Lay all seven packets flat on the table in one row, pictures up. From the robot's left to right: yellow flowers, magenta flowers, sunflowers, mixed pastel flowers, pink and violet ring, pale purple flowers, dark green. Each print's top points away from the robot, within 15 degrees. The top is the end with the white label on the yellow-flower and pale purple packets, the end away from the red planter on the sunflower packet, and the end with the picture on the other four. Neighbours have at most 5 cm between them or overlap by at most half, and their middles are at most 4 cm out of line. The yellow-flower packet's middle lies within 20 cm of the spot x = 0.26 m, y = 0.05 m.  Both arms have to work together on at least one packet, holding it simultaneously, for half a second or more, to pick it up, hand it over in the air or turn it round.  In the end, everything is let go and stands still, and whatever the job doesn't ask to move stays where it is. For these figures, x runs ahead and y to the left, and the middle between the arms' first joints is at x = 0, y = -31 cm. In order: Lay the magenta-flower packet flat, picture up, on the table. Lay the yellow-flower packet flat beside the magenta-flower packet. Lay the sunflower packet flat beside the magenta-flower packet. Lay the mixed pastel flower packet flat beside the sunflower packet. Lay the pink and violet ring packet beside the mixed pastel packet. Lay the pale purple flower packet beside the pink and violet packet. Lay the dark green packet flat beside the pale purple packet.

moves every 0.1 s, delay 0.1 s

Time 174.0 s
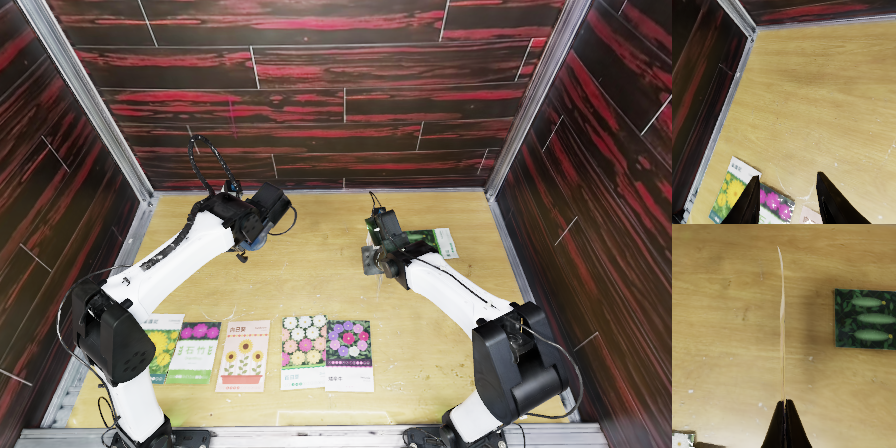C551 R526687375490583555599504513003 L432663375446567552584541535042

R523484475489497510499 L489502502500497504500
R522482471489498512499 L490501502501497504500
R520482468489498514499 L490501502501497504500
R517481472491499513499 L490501502501497504500
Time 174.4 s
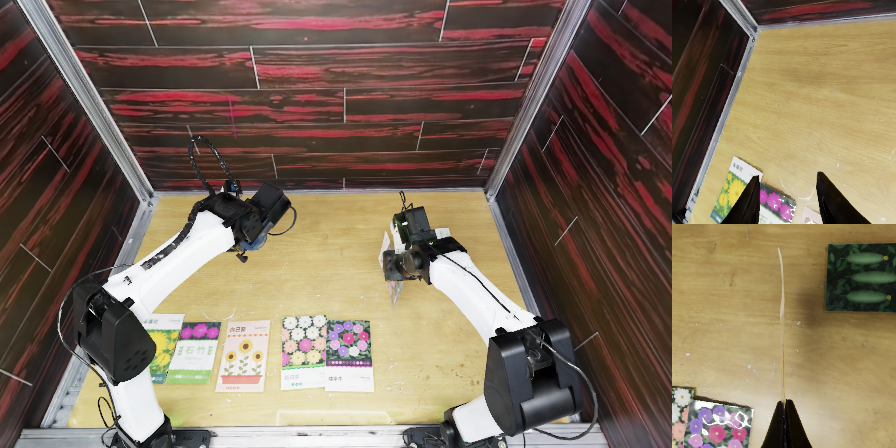C551 R535687366482590540598515511003 L432663375445566551584541535042

R514481468491499515499 L490501502500497503500
R511482464490499517499 L491501502500497503500
R507483469493499515499 L492502501500498503500
R506486469494500515499 L494502501500498503500
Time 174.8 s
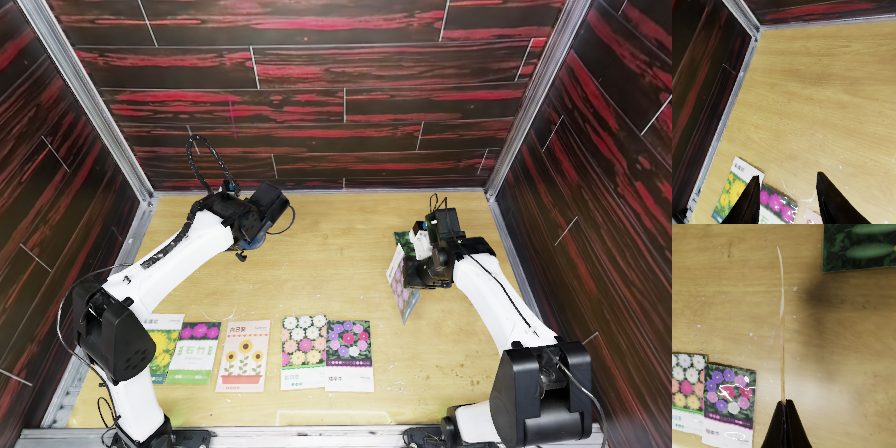C551 R541685357470591530595529506003 L431663376445566551583542536042

R502490470494500515499 L495502500500498503500
R501493470494501516499 L495502500500498503500
R501493477496501513499 L495502500
R498493480498501512499 L495502500
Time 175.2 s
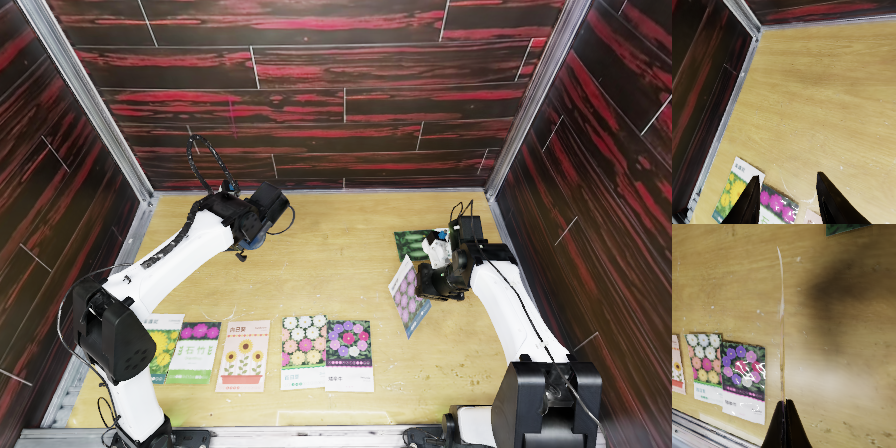C551 R543685349460588523591541501003 L430663376444566551583542537042

R497493484500500511499 L495502500
R497494485500501510499 L496502500
R498494488500501509499 L497502500
R498493489501501508499 L497501500
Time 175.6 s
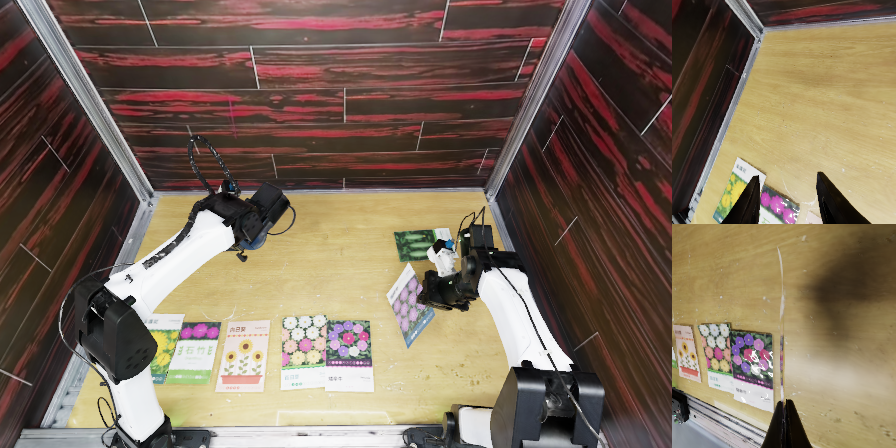C551 R543685345453586521587549499003 L430663376443565551582543538042

R498493490501502508499 L498501500
R498493489501502508499 L498501500
R498493491502501507499
R498493494502501505499
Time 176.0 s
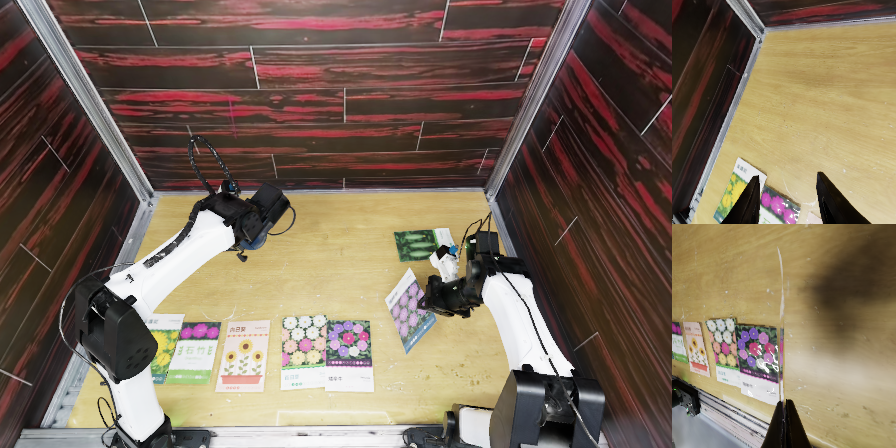C551 R543686342448583520584553496003 L430663376443564551582543538042

R498492497502500504499
R498492499503500503498
R499492499503501503498
R500492499503501502499
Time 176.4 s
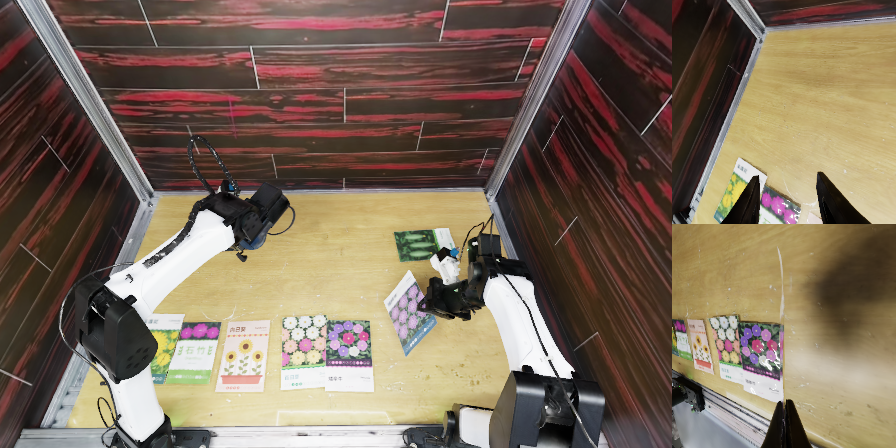C551 R543686341447582520584555496003 L429663376442564550582543538042

R500492499503501502499
R500493499503501502498
R499492499503501502499
R499493499503501502499
R499492499503501502498
R499493499503501502498
R499492499503501502498
R499492499503501502498
R502495507507502503498
R504497514511503505498
R507499522518505507498
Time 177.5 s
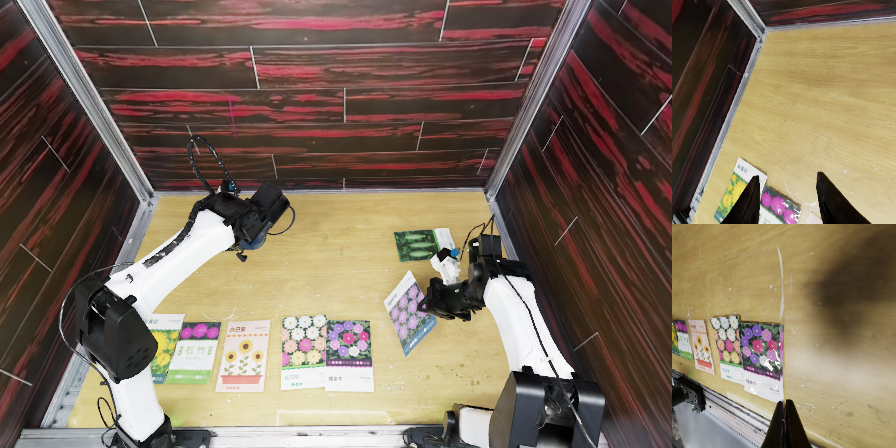C551 R543686341446582521583556496003 L429663376442564550582543538042

R509499529523505509498
R511499529527506510498
R512497527529506512498
R508499512524507515498
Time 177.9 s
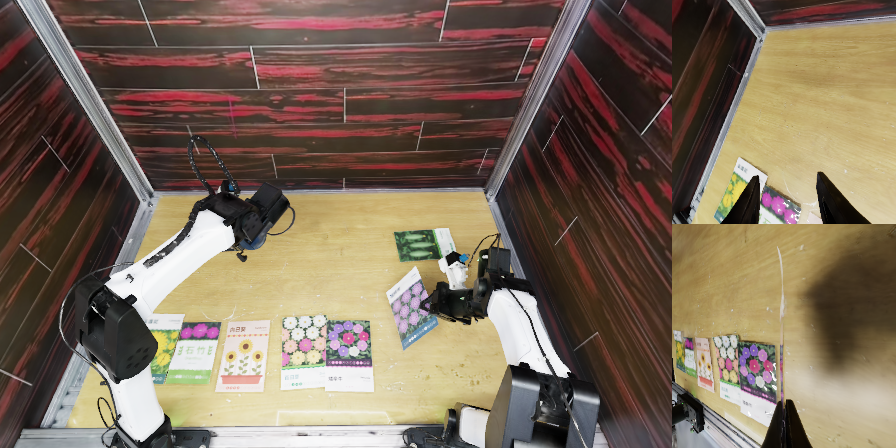C551 R547693346442572537577564498003 L429663376442564550582544538042

R504500499518507518498
R497499487510506520498
R492497480504506522498
R488494477499505522498
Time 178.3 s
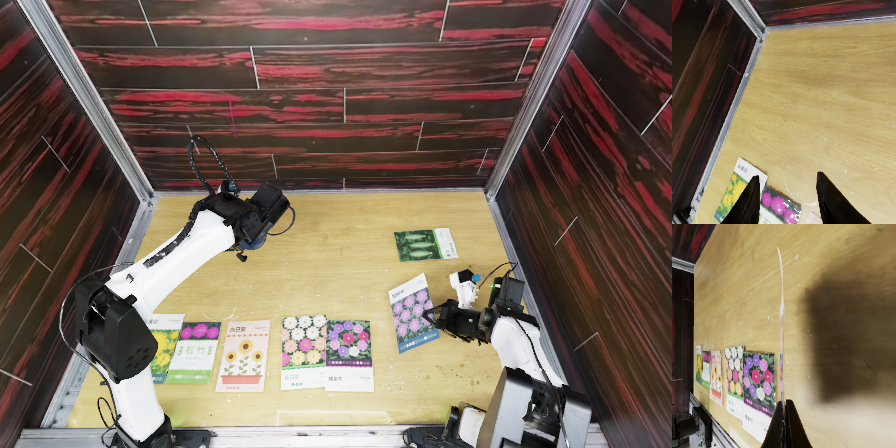C551 R547698341434559547565576496003 L429663376442564550582544538042

R486494474496505522498
R484497473493506522498
R482500472491506522498
R486498480494505517498
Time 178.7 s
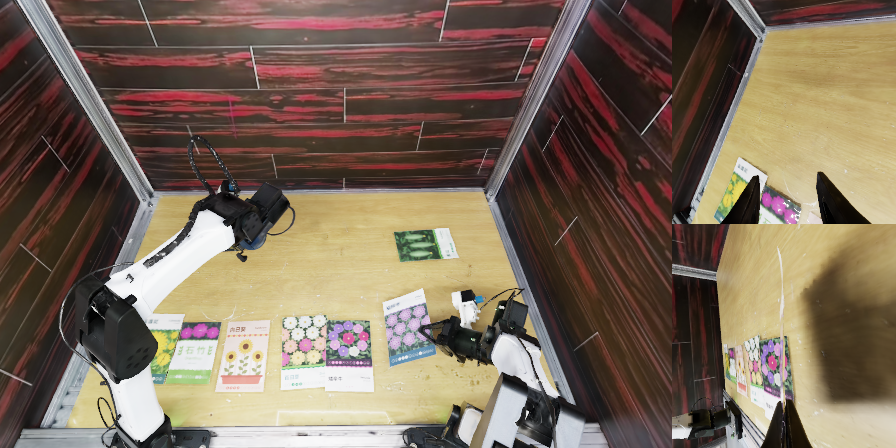C551 R543701332427549547549586486003 L429663376442564550582544538042

R490499486495504515498
R492501490497504513498
R493502491497504512498
R495504495499503508498
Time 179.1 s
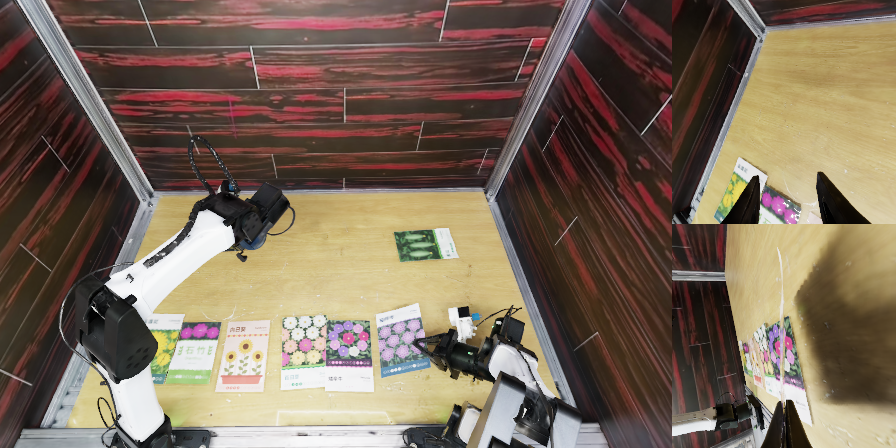C551 R540704327423545546539589478003 L429663376442564550582544538042

R499502501502503505498
R501503504503502504498
R501502505503502503498
R502502505504502502498
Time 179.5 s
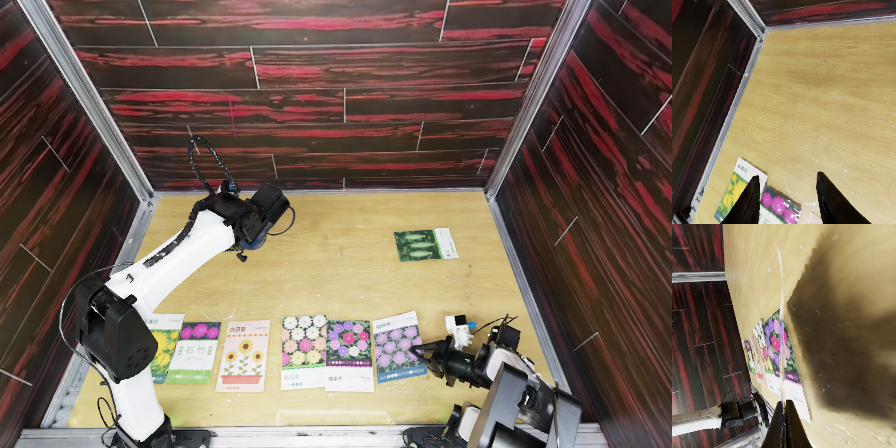C551 R539707326422543545535590475003 L429663376442564550582544538042

R502502505504502502498
R502502504503502502498
R502502503502502501498
R502501502
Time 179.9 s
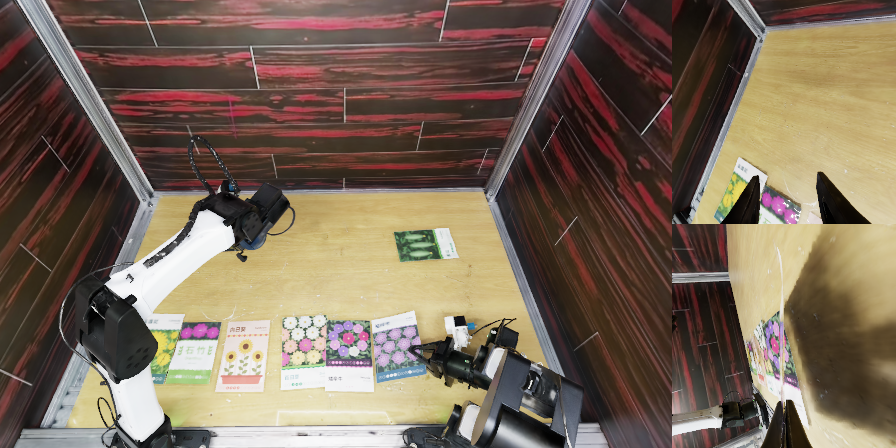C551 R539708326421540546533592477003 L429663376442564550582544538042

R502501502
R503500502
R503500502
R503500502
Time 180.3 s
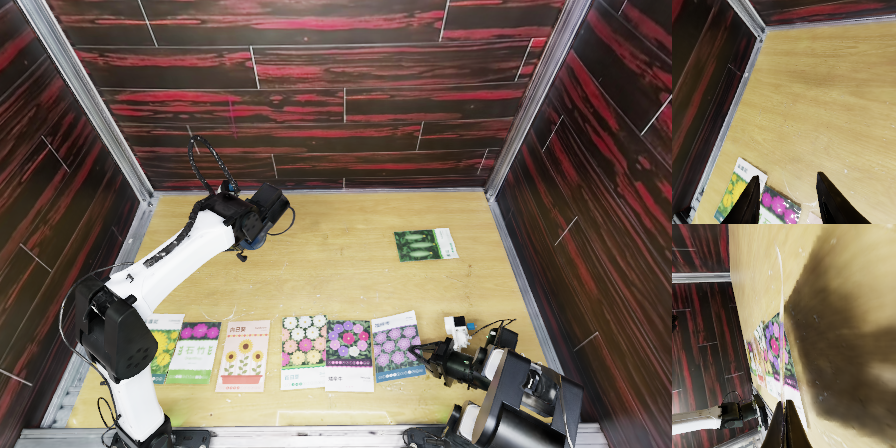C551 R539709327421540547533592478003 L429663376442564550582544538042

R503500502
R503500502
R502500501
R503500501
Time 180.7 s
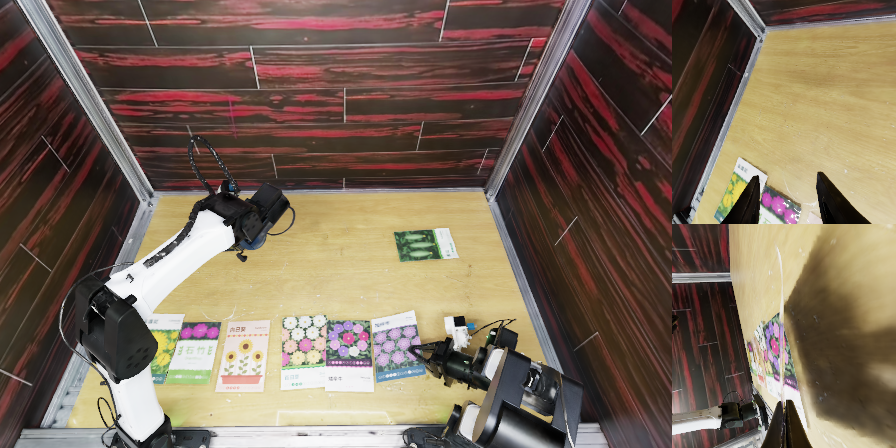C551 R539709327421540547533592478003 L429663376442564550582544538042

R503500501
R502500501
R502499501
R502500501
R503499501
R503499501500502500540
R503499500500501500540
R503499500500501500540
R503499501500501500540
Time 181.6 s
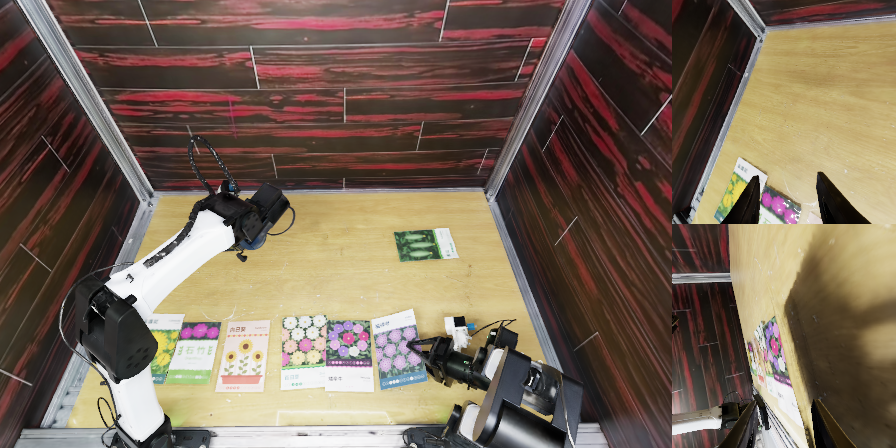C551 R539709326421540547532592477048 L429663376442564550582544538042

R503498502501501499540
R503498502502501499528
R503497503502501499512
R503497503
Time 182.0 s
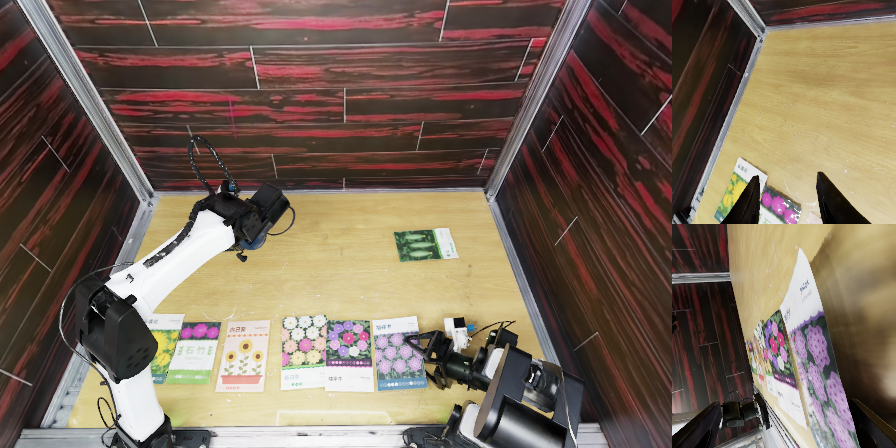C551 R539709326421540546532592477095 L429663376442564550582544538042

R514492496
R525486489
R532478483
R527472474502496499500
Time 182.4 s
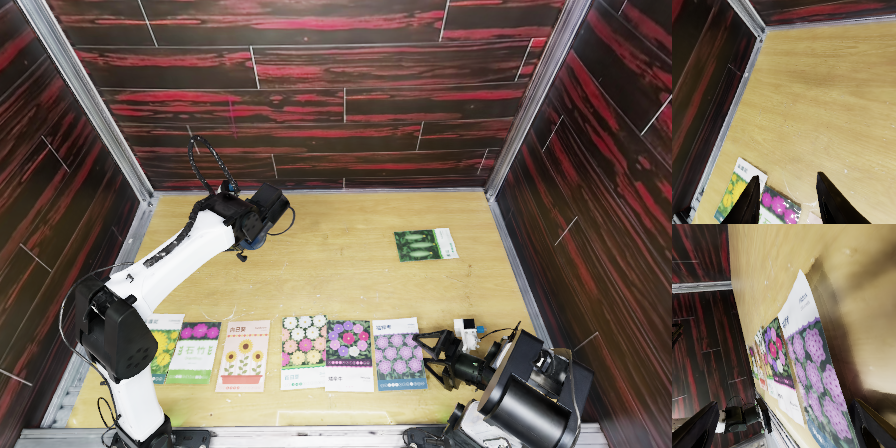C551 R548708326424540552531592475095 L429663376442564550582544538042

R509476474502493500500
R500471477501492501500
R497466482500492501500
R502468503499494495500
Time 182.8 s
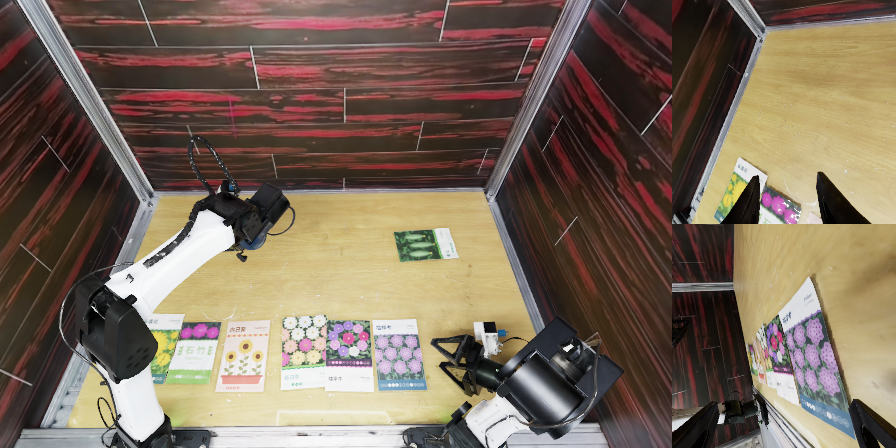C551 R553702321423540550534591478095 L429663376442564550582544538042

R502473521499494490500
R498481519498496493500
R502488527497500492500
R507493535497503490500
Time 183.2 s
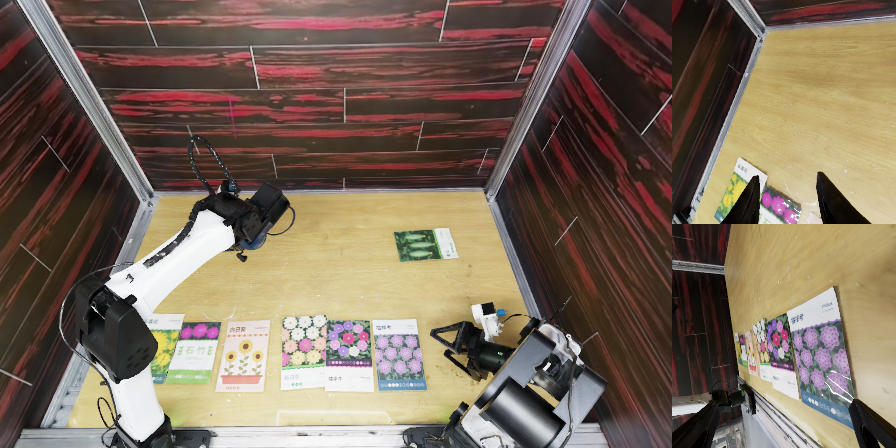C551 R553696326425549544546587483095 L429663376442564550582544538042

R507492535499501489500
R512494541501502486500
R514497544500502484500
R513497543501501483500
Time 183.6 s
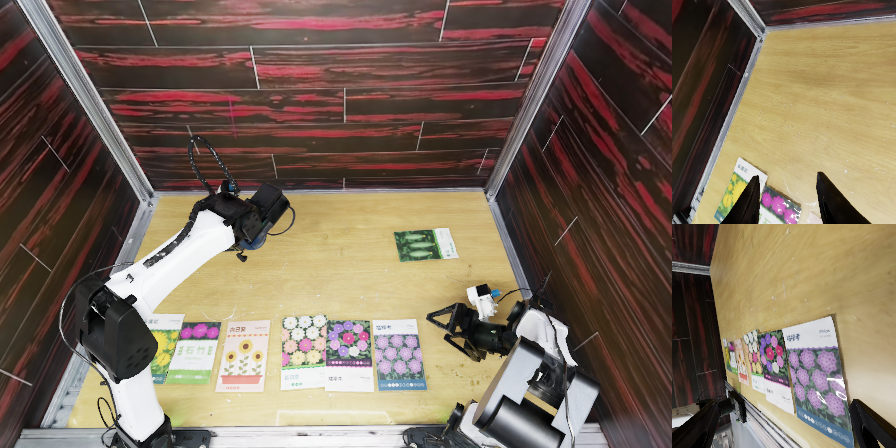C551 R553695335429557541556581485095 L429663376442564550582544538042

R515498546501501481500
R516501548501502480500
R515501546502502481500
R516501547503501480500
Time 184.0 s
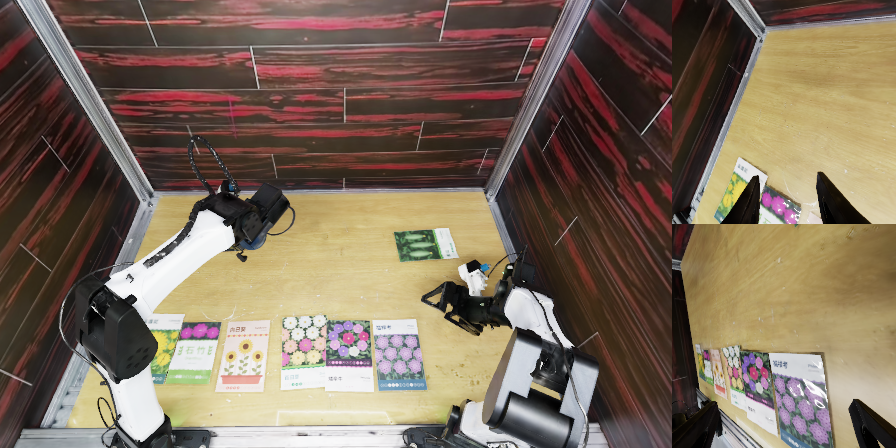C551 R555697350439570537572569489095 L429663376442564550582544538042

R517501548504501479500
R517500547504500480500
R516499548504500480500
R517499549504500479500
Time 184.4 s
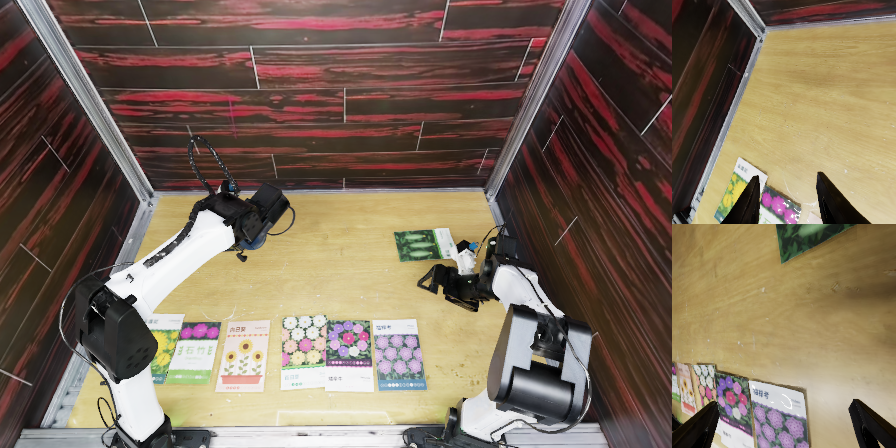C551 R557699362451580535583555492095 L429663376442564550582544538042

R515498546505500480500
R516498547505500479500
R517497548505499479500
R516496547505499480500
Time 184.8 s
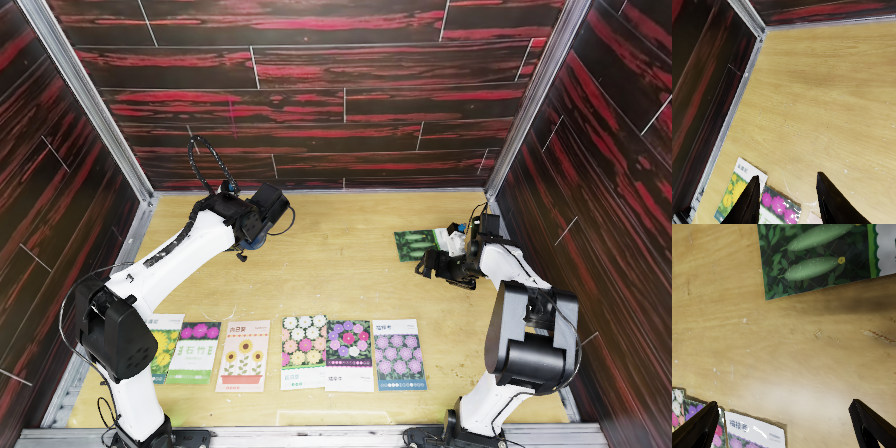C551 R559701373463586534591541497095 L429663376442564550582544538042

R516495547505498479500
R515494543505498480500
R514493540504498481500
R513494529503499485500
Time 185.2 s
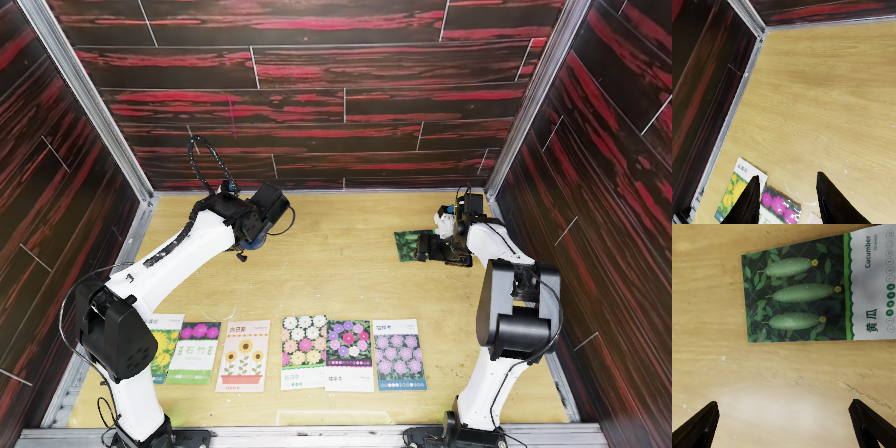C551 R561702389479591535598522502095 L429663376442564550582544538042

R512493524503500487500
R511494520502500489500
R510493521503500490500
R508492519503500491500
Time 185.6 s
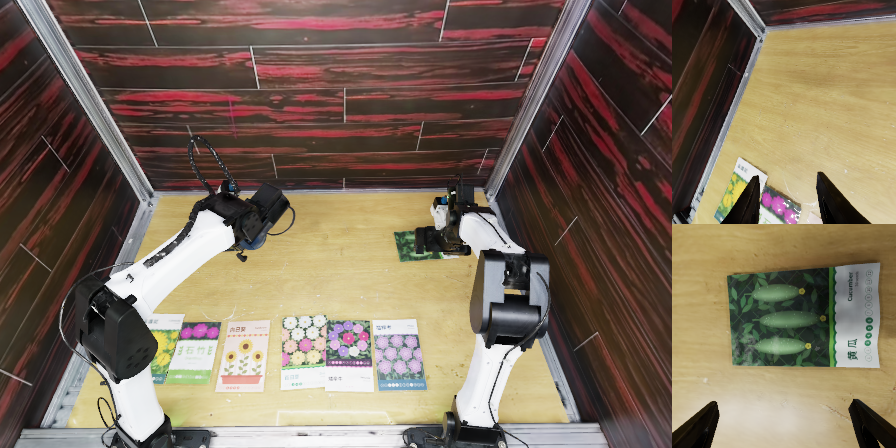C551 R563702394487593535599513504095 L429663376442564550582544538042

R508492516503500492500
R507492514503500493500
R507492514503500494500
R506492514503500494500
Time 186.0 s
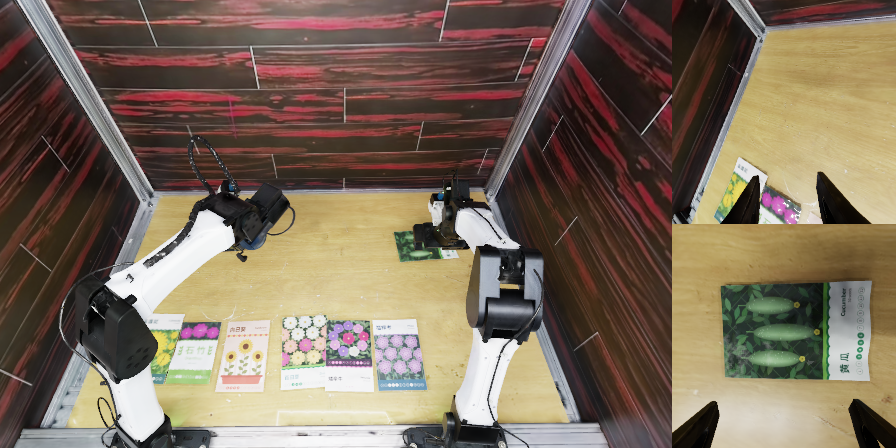C551 R563703397491593535600507506095 L429663376442564550582544538042

R506492516503500494500
R506491514503500495500
R505491511503501496500
R505491507503501497500
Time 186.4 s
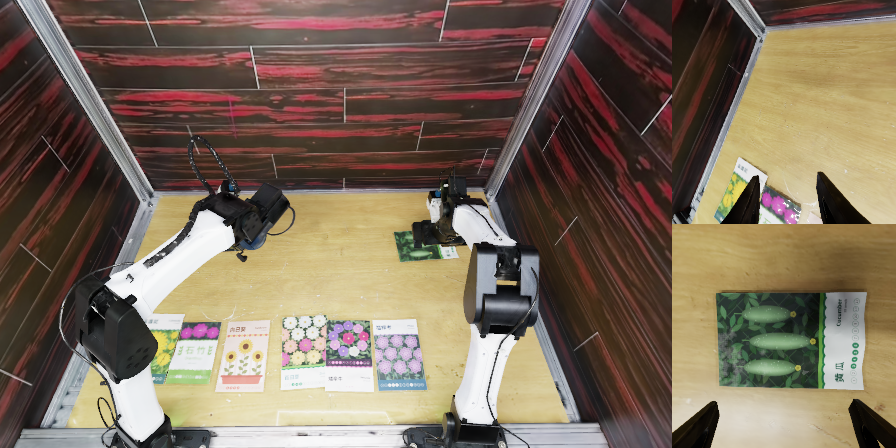C551 R564703400494593535600504507095 L429663376442564550582544538042

R504491507502501497500
R504491507503501498500
R504491507503501498500
R504491507503501498500
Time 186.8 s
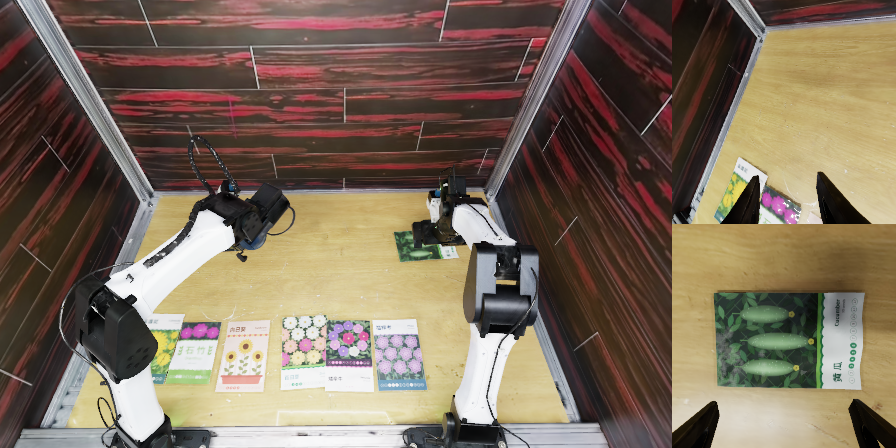C551 R564703400495594535600503507095 L429663376442564550582544538042

R504491507503501498500
R504491507503501498500
R504491507503501498500
R504491507503501498500
R503492506503501499500
R502495504
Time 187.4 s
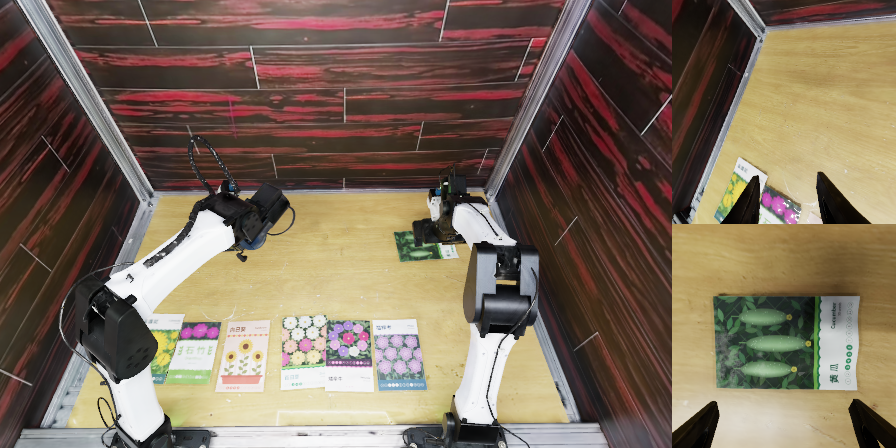C551 R564701401496593536600502507095 L429663376442564550582544538042

R501497502
R501497502
R501497502
R501497502
R501497502
R501497502
R501498502
R501497502
R501498502
R501498502
R500500517503501500500 L512504500501505498500
R499502532505501500500 L524508500501510496500
R499504531504501500500 L525507500501510496500
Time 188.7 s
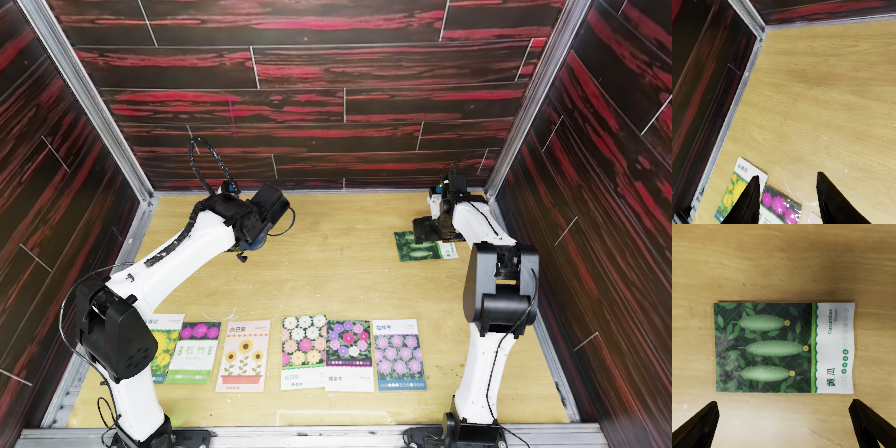C551 R565700405496592539600501507095 L430666376442564550581545536042

R497511530504500501500 L536504501503513493491
R496515529504501501500 L543503501505516490491
R496515534505501501500 L546506500504518489495
R496518536506501501500 L550505500505519488494
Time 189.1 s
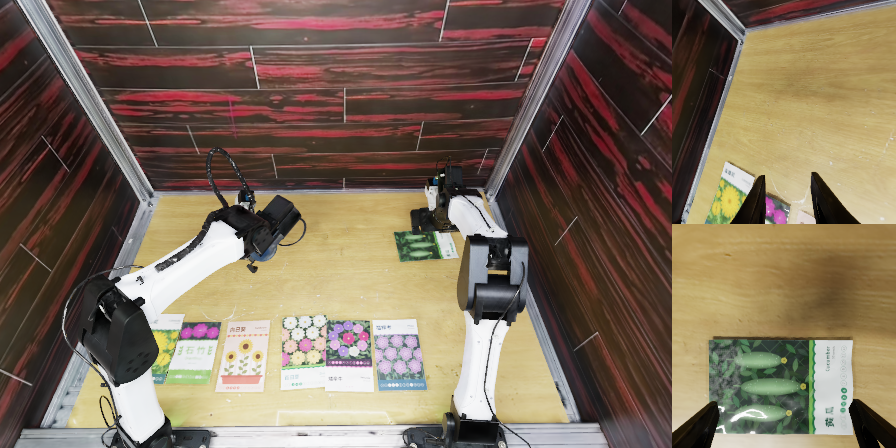C551 R565704415497590543600500507095 L439672375451566556587543525034

R496519536507501501500 L553502503506519487494
R496519534507501501500 L552501503506519487500
R497520529506501501500 L553502503505520487495
R497520523504501501500 L554501503505520487495
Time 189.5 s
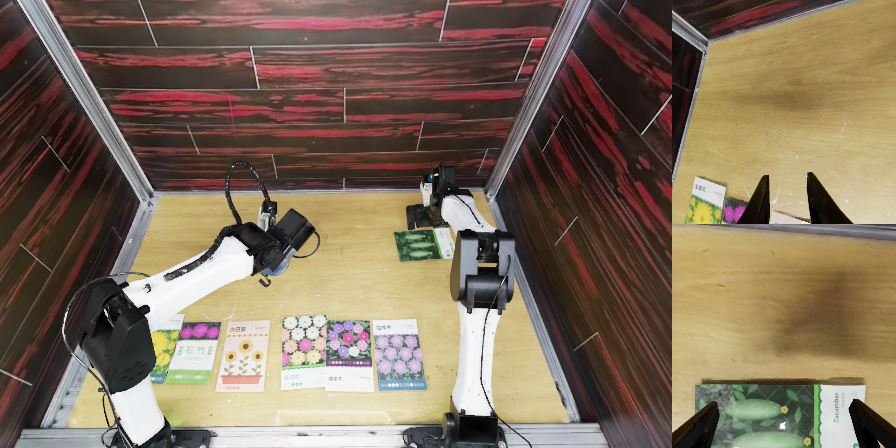C551 R564710425496588548600500508095 L452677374465569564592537511026

R497519518503501501500 L554499503506520487500
R498518513 L556499503506521486494
R498518508 L557501503506521486494
R498518505 L556499503505520486500
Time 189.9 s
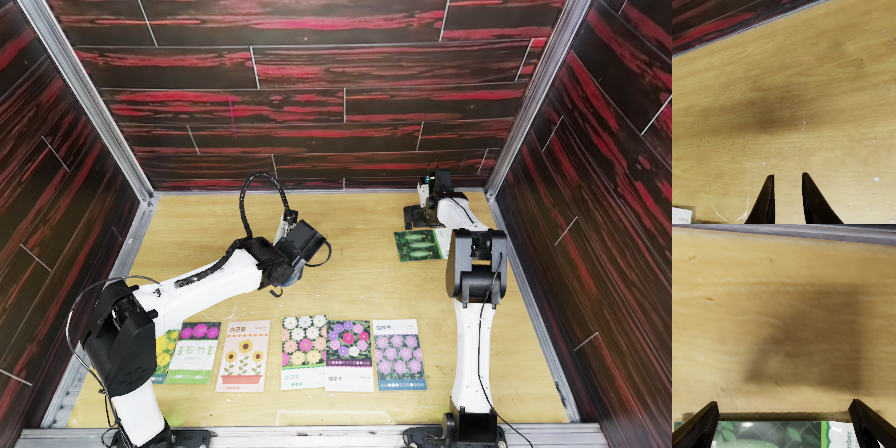C551 R564716429496587549600500508095 L464682374481570569595530495019

R498518502 L558499503506521486494
R498521499 L560502502505522487494
R498524496 L559507501504521488500
R498524485 L560509501504522489495
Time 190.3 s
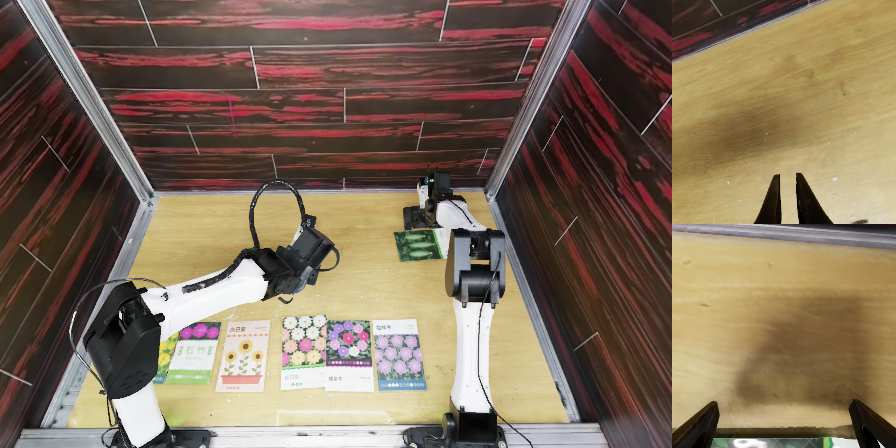C551 R564717430496586551600500508095 L475684374497569573596523482013

R499523475 L561510501504522488495
R500518469 L559508500504522488500
R500517463496500501500 L561506500504523488500
R501517461494500501500 L563505499505523487500
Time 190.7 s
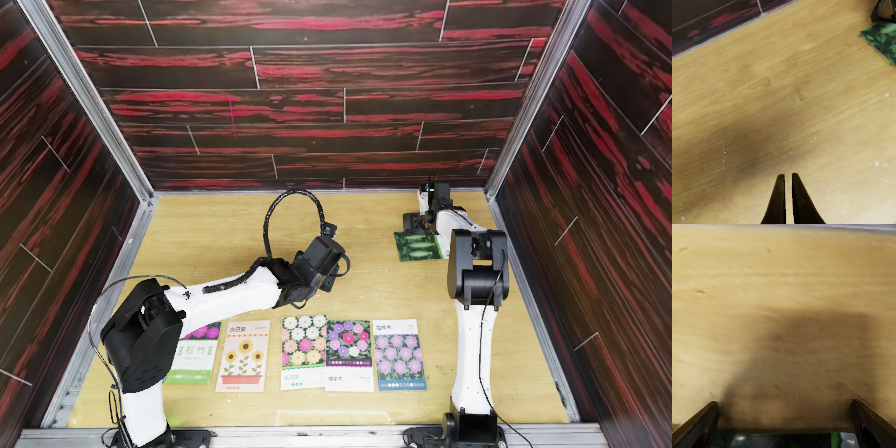C551 R564719427496583555600500506095 L488690374514568572593517466007

R502518461493500500500 L561504498505523488500
R502518460492500500500 L563503497505523487492
R502519458492499500500 L564501497505523487492
R503519457491499500500 L563497498506523486500
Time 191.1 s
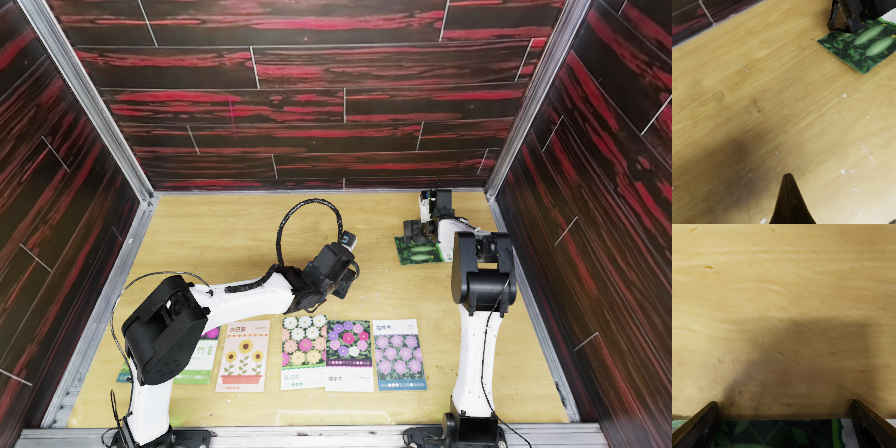C551 R563719420496582557600501506095 L501697374530567568586512451000

R503521455490499500500 L566493498506523485500
R503521454490499500500 L568488499507524484500
R504521454490500500500 L567485499507523484500
R504522449489500500500 L565486497507523484500
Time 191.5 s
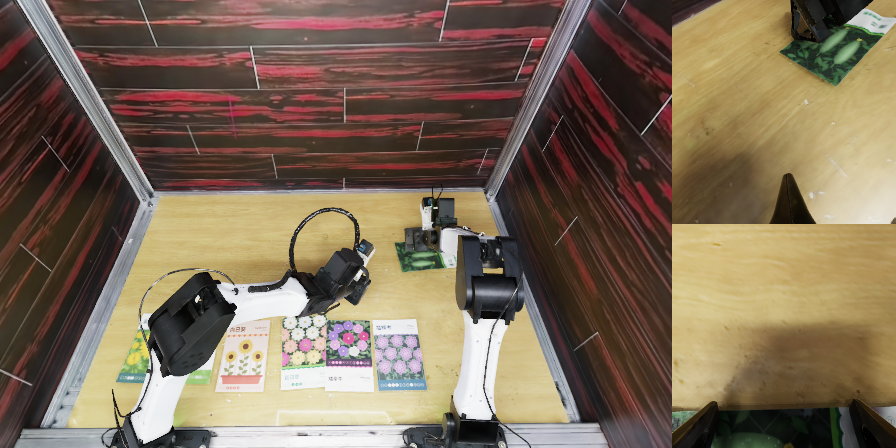C551 R563719413496581558600501507095 L516705374547564561576506435000

R505523446489500500500 L563487496507523485500
R505523442489500500500 L555486495507520486500
R505523440489500500500 L547483495506517487500
R505518445489500500500 L535479495506513489500
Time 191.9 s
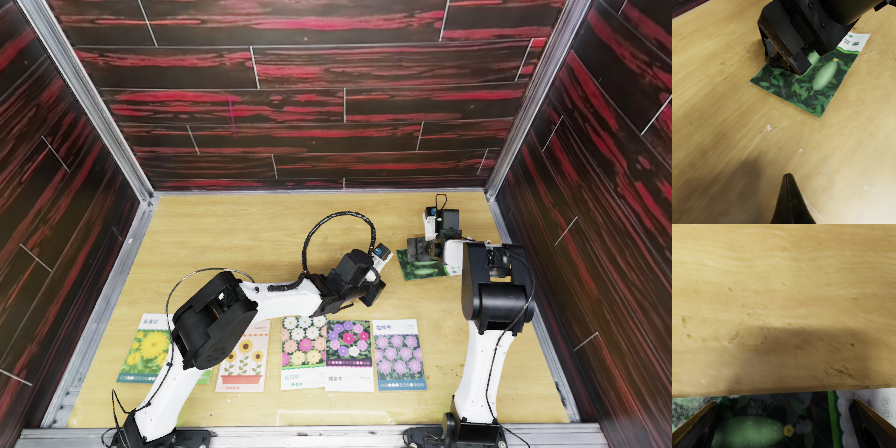C551 R564718403496581559600500507095 L526709373559560554566502425000

R504513450489499500500 L529475496506510490500
R503501456489499500500 L524475497506508491500
R503490460490500500500 L523476497505507491500
R502491468491500500500 L522477497505507492500
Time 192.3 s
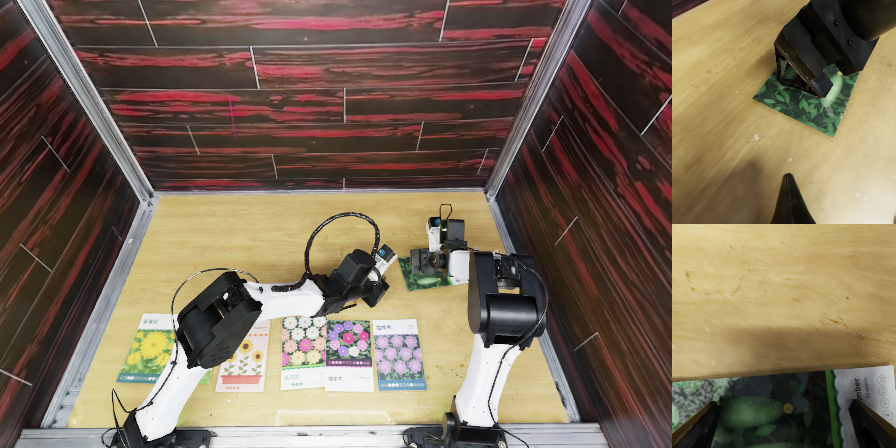C551 R564718392496585553600501507095 L528708373562559552564501423000

R502483477495500500500 L521478497505507492500
R503481482497500500500 L521478497505506492500
R503479484 L520479497505506492500
R503478487 L520479497505506492500
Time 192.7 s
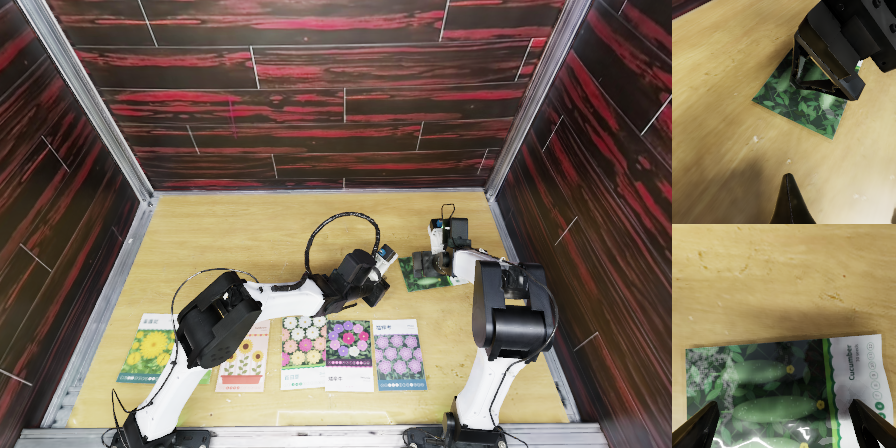C551 R564713388496586550600501507095 L529708373562559552564501423000

R503482490 L520479497505506492500
R503484492 L520479497505506492500
R504484494 L520480497504506493500
R504482496 L518482497504505493500
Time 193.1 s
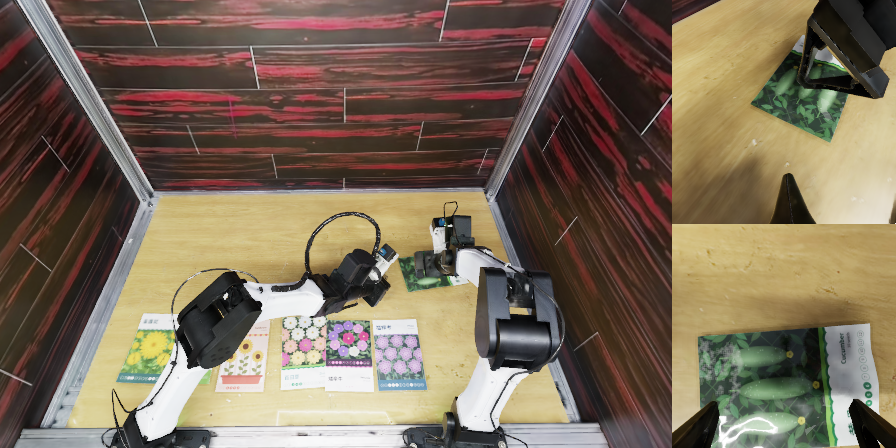C551 R564710385496587548600501507095 L530707373564557552563500422000

R504481497 L515484498504505494500
R503480498 L513487498503504495500
R503481497 L512488498503504495500
R503485498 L512488498503504496500
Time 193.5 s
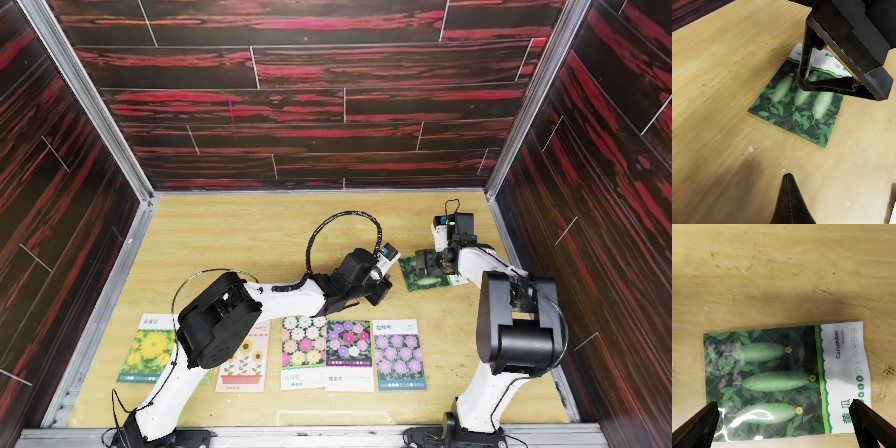C551 R565707385496587548600501507095 L531706373565556552562500422000

R503488498 L512488498503504496500
R503490499 L512488498503504496500
R503490499 L512488498503504496500
R503490500 L512488498503504495500
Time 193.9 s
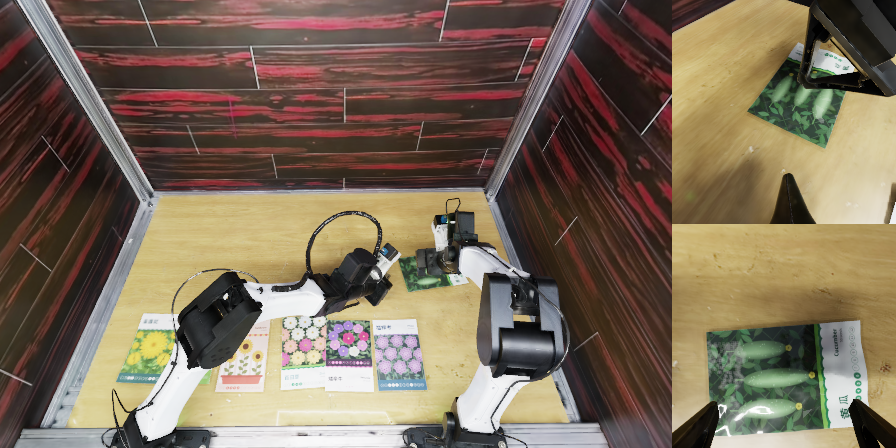C551 R565706384496588548600501507095 L531705373565556551562501421000

R503490500 L511489498502503496500
R503490501 L509491499502502496500
R503490501 L508492499502502497500
R503490501 L508492499502502497500
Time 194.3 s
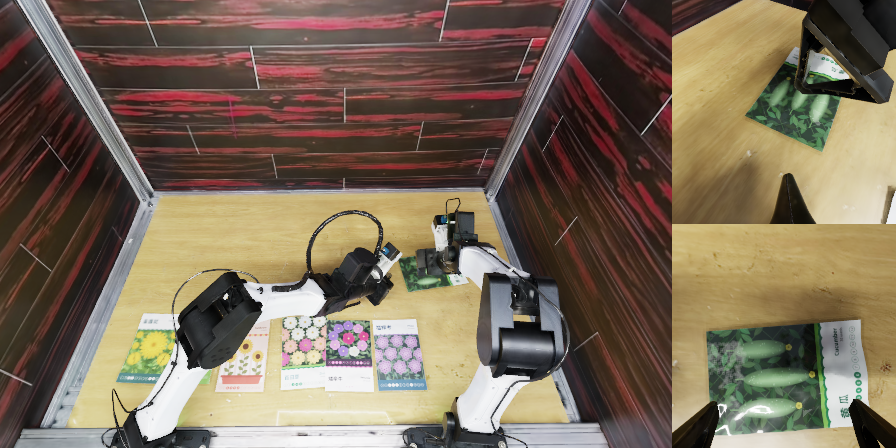C551 R565706384496588548600501507095 L532705373566555551561500421000

R503490501 L508492499502502497500
R503490501 L508492499502502497500
R503490501 L508492499502502497500
R502493501 L507493499502502497500
R500497500 L505495499501502498500
L503497500
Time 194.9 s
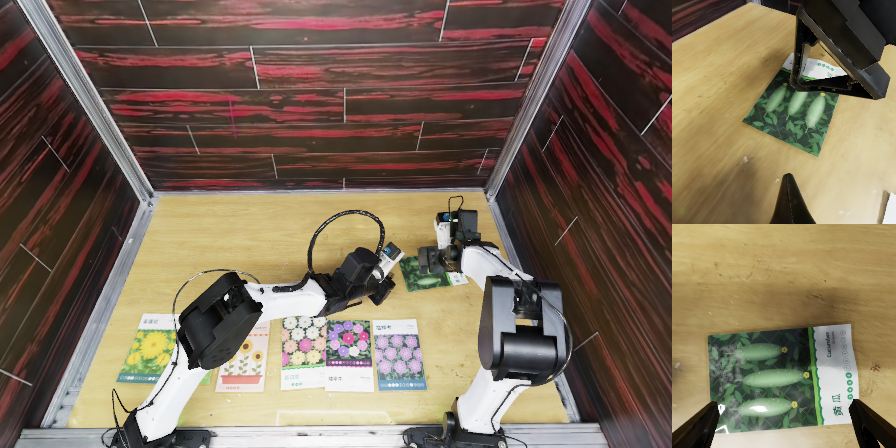C551 R566703385496587550600500507095 L533703372568553551560500420000

L501498500
hold
hold
hold
R499500502501495501487 L501499500497496497514
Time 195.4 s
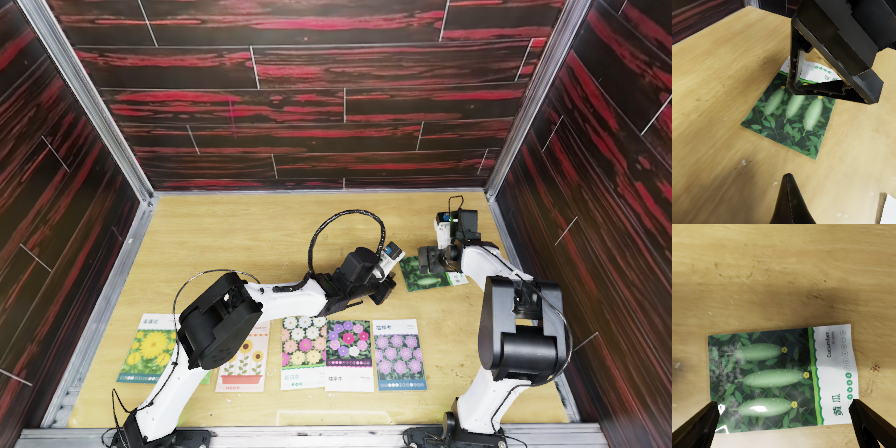C551 R566703385496587550600500507095 L534703372569552551559500420000

R499500505501490501487 L502499499494492495508
R497500510502484502472 L504498499490486491513
R495501515503479503478 L505496499488482488506
R492506517503475504468 L505496500486479487515
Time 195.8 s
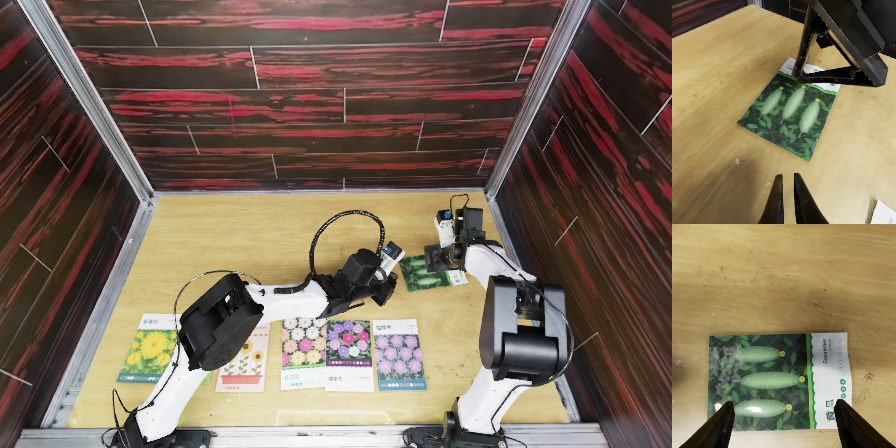C551 R567700388491585553599499517062 L535702371568552552565491424015

R490512515501472504478 L503496502485477486510
R489513513501471504468 L502497503485476485515
R488511512502471504478 L500499503485475485510
R488510511502471505470 L499501502484475485515
